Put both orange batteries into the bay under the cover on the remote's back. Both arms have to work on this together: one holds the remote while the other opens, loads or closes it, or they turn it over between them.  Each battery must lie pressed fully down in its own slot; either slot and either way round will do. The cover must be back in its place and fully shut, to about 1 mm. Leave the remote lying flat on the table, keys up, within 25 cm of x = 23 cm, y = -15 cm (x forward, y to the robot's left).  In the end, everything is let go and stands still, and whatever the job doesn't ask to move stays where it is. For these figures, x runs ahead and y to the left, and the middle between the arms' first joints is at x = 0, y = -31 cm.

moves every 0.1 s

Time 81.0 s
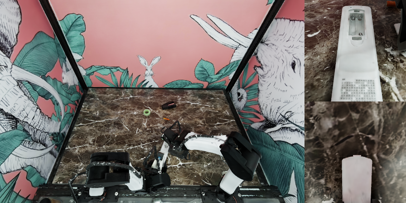C550 R540719332511598517593496463023 L516719321534552578592499460049

R501502500
R502502499
R503502499
R503502499
R503502498
R503502498
R503502498
R503502498
R503502498
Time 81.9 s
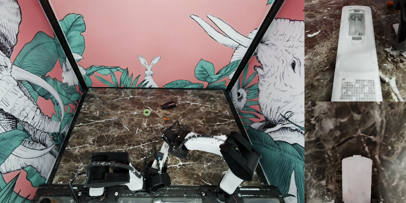C550 R541720333511598518593496463023 L516719321534552578592499460049

R503501499
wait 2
R500499498
R500499498
R500499498
hold
R500499498
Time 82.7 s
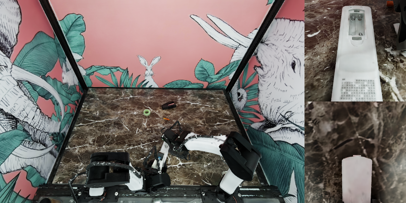C550 R541720333511598519593496463023 L516719321534552578592499460049

hold
hold
R501499498499500500514
hold
R500499499499500500496
